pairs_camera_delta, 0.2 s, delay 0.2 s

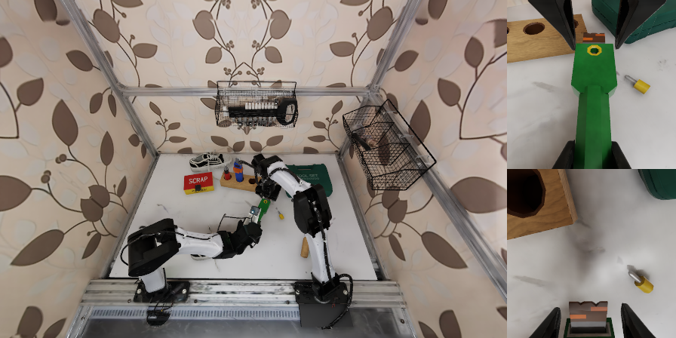R 69 136 952, 5 62 79, 90 31 -29, 55. L 11 233 883, 37 -23 90, 90 33 -28, 28. Camera 912, -1 -63 -77

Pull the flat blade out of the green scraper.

R: position x=-2 y=-1 z=+4 rotation rx=+0.5 ry=-1.2 rz=+1.0 grip=+1 | L: position x=+0 y=+0 z=+0 rotation rx=+0.1 ry=+0.0 rz=-0.1 grip=-28
